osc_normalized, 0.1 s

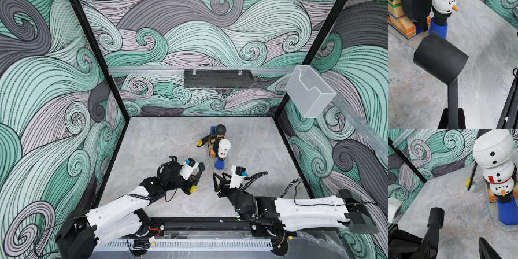R 173 -50 199, 88 42 -22, 27 -82 -50, 50. L 181 54 132, 37 -73 -58, -73 -61 31, 8. Camera -138 68 869, 66 -1 -75, 0 -100 0

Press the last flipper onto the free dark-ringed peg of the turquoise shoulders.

[0.018, 0.014, 0.000, 0.009, -0.005, 0.005, -0.02, 0.010, -0.020, -0.002, -0.006, -0.012, -0.004, 1.00]
